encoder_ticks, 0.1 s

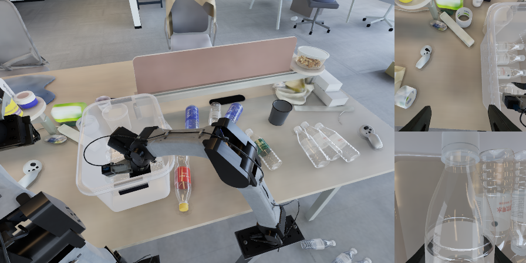R joints 52 121 96 -42 2 -41, 305 159 79, 26 28 -92, 96 1 27, 57. L joints 35 92 116 -85 17 28, 305 387 339, 54 3 -84, 6 -100 0, 70. Camera -115 45 719, 65 -18 -74, -26 -97 0
2645,3424,3135,1566,2070,1587,57,2451,3090,3364,1078,2242,2362,70

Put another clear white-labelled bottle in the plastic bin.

2629,3440,3099,1630,2013,1535,50,2451,3090,3364,1078,2242,2362,70
